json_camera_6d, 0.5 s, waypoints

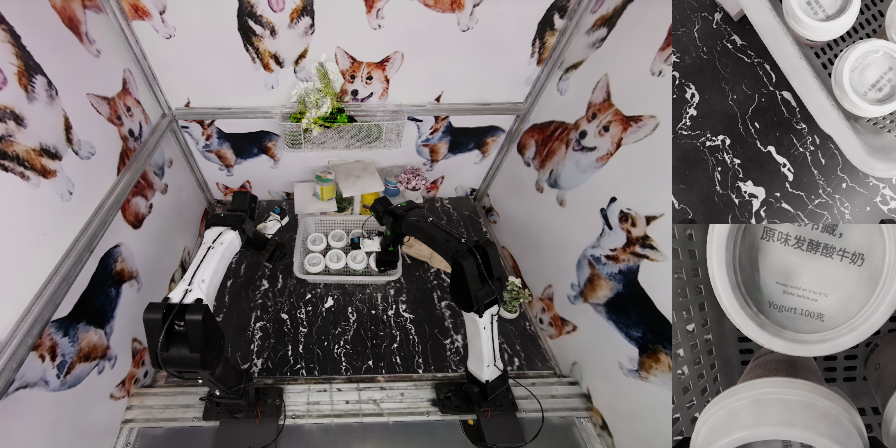R 149 119 923, -12 61 78, 8 -78 62, 71. L -188 75 834, 25 30 92, 83 43 -37, 80. Camera 882, -1 -64 -77
{"right": {"position": [0.149, 0.119, 0.923], "rotation": [-0.990, -0.134, -0.048, 0.076, -0.781, 0.620], "gripper": 0.071}, "left": {"position": [-0.188, 0.075, 0.834], "rotation": [0.505, -0.851, 0.145, 0.827, 0.428, -0.365], "gripper": 0.080}}

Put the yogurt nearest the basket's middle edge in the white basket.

{"right": {"position": [0.149, 0.126, 0.930], "rotation": [-0.991, -0.127, -0.038, 0.074, -0.768, 0.636], "gripper": 0.086}, "left": {"position": [-0.188, 0.076, 0.834], "rotation": [0.505, -0.851, 0.144, 0.827, 0.429, -0.365], "gripper": 0.079}}
